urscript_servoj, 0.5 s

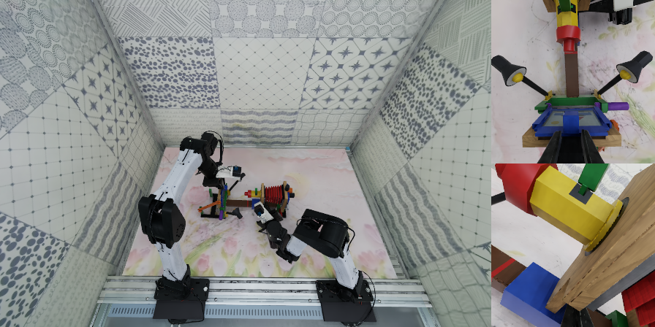R joints 56 122 34 78 46 -23, 326 -23 68, 97 19 -14, 23 -84 50, 0. L joints -14 107 108 -84 18 79, 350 167 204, 0 -34 -94, -100 7 -2, 20. Camera -95 65 906, 62 1 -78, 1 -100 0
servoj([0.9791, 2.1304, 0.5849, 1.3615, 0.7978, -0.3962]) # right
rq_move(255) # right
servoj([-0.2415, 1.8724, 1.8818, -1.4694, 0.3128, 1.3732]) # left
rq_move(196) # left

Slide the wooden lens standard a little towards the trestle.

servoj([1.0003, 2.1404, 0.6319, 1.3230, 0.8194, -0.3902]) # right
servoj([-0.2406, 1.8738, 1.8831, -1.4811, 0.3062, 1.3832]) # left
rq_move(202) # left
